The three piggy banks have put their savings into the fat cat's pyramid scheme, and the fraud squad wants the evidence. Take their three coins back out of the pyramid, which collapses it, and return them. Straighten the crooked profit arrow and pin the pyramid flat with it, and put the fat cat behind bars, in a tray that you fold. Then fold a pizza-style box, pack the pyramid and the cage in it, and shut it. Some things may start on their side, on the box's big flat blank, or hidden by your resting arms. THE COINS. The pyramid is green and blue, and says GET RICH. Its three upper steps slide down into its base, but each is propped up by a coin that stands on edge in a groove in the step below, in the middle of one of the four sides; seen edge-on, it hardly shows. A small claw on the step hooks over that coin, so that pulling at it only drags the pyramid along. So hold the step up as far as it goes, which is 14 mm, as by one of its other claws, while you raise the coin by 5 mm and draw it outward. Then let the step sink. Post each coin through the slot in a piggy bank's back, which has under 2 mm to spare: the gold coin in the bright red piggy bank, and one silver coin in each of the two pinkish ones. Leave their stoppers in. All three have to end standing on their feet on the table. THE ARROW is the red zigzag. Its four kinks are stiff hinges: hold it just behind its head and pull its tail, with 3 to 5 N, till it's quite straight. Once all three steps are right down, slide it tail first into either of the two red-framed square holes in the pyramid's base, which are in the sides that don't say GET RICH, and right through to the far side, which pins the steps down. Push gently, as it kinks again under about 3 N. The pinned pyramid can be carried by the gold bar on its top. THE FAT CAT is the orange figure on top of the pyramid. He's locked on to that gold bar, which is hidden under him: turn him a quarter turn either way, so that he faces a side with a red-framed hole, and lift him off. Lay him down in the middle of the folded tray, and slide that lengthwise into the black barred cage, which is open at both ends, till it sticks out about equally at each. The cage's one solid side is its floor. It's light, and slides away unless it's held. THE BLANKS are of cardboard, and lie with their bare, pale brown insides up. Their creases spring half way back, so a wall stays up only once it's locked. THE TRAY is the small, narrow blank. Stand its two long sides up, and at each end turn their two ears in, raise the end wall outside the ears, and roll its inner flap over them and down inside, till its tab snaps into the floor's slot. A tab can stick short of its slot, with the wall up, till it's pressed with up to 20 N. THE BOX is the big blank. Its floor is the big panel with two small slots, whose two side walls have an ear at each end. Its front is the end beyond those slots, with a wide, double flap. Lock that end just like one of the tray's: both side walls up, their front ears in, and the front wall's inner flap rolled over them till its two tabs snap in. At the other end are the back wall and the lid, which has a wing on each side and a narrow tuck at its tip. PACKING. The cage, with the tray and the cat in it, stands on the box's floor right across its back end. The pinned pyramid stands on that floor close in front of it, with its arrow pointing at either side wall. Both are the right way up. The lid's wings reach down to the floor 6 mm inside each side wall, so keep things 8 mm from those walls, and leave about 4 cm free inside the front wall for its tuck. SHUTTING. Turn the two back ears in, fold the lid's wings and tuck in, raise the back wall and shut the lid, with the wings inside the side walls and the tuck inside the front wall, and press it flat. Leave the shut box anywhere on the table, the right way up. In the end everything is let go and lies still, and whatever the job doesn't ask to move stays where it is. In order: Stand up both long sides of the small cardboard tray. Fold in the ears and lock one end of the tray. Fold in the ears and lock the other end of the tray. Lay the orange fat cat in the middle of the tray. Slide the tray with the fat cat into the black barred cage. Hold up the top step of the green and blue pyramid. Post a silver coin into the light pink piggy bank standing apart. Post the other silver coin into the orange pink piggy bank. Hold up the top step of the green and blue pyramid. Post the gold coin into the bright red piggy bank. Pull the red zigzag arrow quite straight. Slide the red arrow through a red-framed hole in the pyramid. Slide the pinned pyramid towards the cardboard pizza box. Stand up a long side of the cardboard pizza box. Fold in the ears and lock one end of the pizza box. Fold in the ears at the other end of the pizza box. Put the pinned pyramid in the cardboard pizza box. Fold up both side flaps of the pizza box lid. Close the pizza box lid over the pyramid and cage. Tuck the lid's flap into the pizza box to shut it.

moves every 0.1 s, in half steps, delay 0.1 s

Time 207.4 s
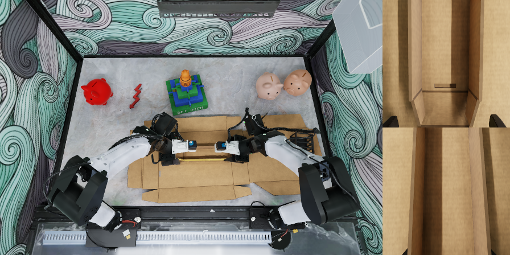C569 R532719307442582500499499600056 L484716307538593502505500400079

L499502498500498500479
L499504498500500500479
L503502500500500500470
L505498504502500499481
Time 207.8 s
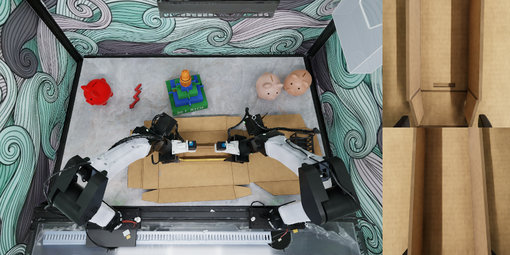C569 R532719307442582500499499600056 L484716306538593502506500400051

L509496505502500499480
L512492509503500498490
L516490511503500498486
L519486515505500496491
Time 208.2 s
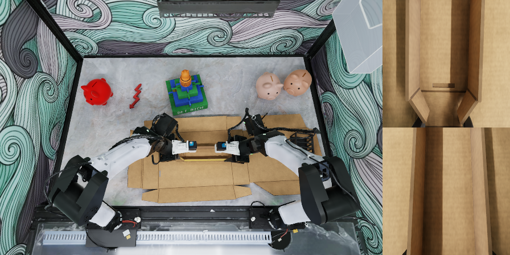C569 R533720306443582499499500600056 L484716306538593502506500400028

L505476509503502498508
L491464505503502498513
R497498502 L487444503502502496508
R497498502 L490422503502502493500
